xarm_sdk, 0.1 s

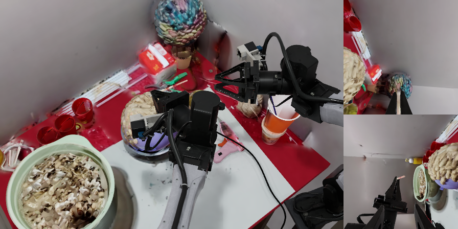R 305 -3 301, 42 90 -8, 3 -10 -99, 40. L 326 155 298, 94 27 -23, 26 -8 96, 4. Camera -227 327 1138, 49 -19 -85, -36 -93 0
right.set_servo_cartesian([304.7, -2.5, 300.7, -94.6, -4.0, -24.9])
right.set_gripper_position(374)
left.set_servo_cartesian([326.3, 155.3, 298.4, 103.2, -8.5, 104.2])
left.set_gripper_position(33)

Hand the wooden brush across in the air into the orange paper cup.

right.set_servo_cartesian([305.5, 3.4, 299.9, -92.8, -1.1, -24.9])
right.set_gripper_position(385)
left.set_servo_cartesian([316.9, 147.3, 301.1, 100.9, -4.8, 105.0])
left.set_gripper_position(3)
